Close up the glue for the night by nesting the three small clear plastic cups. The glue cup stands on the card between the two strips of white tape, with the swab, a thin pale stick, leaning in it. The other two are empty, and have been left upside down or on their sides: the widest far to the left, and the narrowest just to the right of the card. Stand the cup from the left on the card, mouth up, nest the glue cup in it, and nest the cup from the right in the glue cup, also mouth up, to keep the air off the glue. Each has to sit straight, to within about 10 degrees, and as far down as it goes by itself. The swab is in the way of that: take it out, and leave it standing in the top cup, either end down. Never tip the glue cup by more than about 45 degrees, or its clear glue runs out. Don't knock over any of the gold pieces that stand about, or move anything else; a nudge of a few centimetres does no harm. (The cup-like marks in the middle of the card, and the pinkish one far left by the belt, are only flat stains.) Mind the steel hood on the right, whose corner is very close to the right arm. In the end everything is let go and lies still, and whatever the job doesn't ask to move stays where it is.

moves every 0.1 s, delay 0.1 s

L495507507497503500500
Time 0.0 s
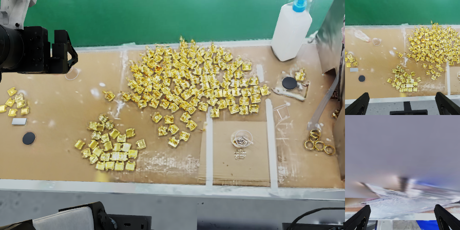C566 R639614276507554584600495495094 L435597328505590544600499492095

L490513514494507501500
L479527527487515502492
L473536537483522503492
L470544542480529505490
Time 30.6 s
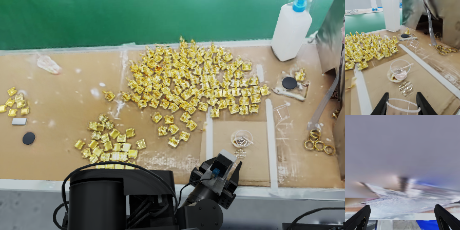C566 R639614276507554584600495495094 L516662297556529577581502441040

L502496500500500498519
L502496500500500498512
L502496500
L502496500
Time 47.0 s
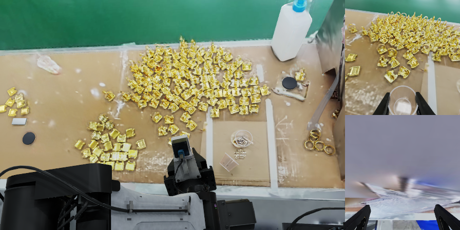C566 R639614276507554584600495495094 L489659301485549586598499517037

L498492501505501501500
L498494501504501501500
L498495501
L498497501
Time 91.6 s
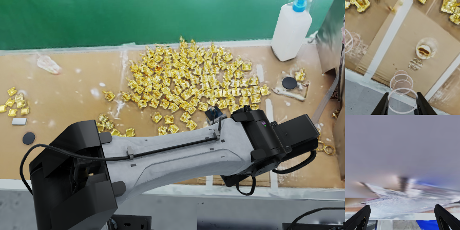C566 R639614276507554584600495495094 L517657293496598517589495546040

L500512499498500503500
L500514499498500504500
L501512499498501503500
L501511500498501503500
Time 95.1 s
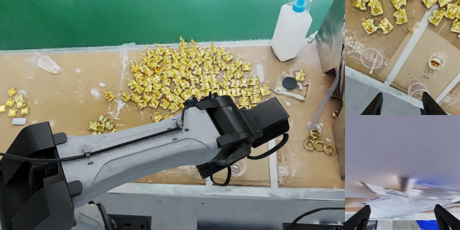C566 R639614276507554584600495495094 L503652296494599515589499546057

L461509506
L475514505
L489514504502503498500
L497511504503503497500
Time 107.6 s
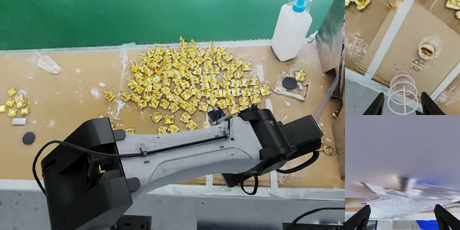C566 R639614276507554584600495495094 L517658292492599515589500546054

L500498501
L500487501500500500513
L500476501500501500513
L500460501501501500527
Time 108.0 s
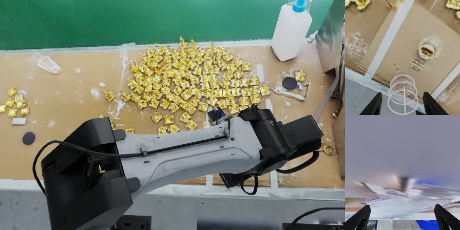C566 R639614276507554584600495495094 L517658292492599515589500546063

L498447500501500500520
L495449499500500500519
L491455498500500501509
L489469497500500501505
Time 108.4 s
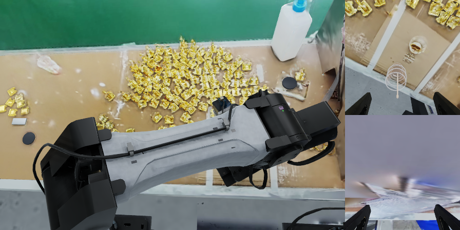C566 R639614276507554584600495495094 L520646293493599515589499546093

L489479497
L492484498
L494485499
L496485500
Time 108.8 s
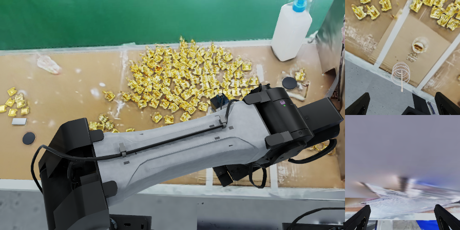C566 R639614276507554584600495495094 L518644292491599514589502546093

L497485500
L497485500
L497485500
L497485500
L497485500
L497485500
L497485500
L498486500
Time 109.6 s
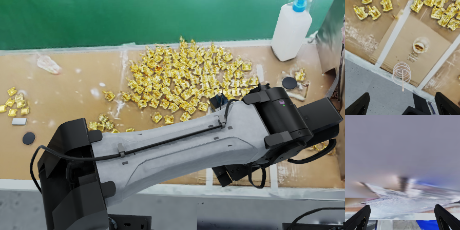C566 R639614276507554584600495495094 L518643292491599514589502546093

L499490501
L500496501
hold
hold
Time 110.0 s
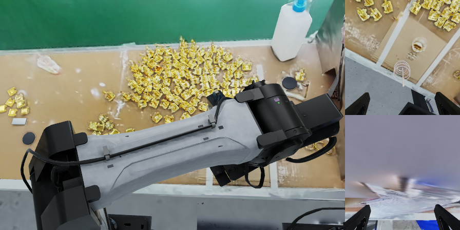C566 R639614276507554584600495495094 L517640292493599515589500546093

hold
hold
hold
hold
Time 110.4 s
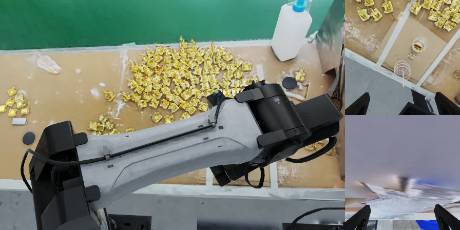C566 R639614276507554584600495495094 L517640292493599515589500546093

hold
hold
hold
hold
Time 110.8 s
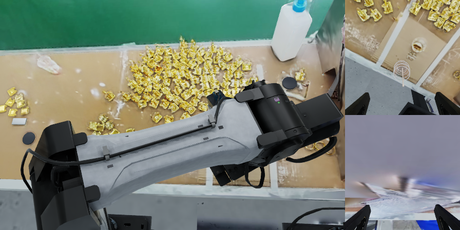C566 R639614276507554584600495495094 L517640292493599515589499546093

hold
hold
hold
hold
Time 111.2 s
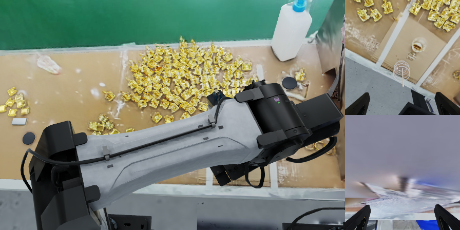C566 R639614276507554584600495495094 L517640292493599515589499546093

done
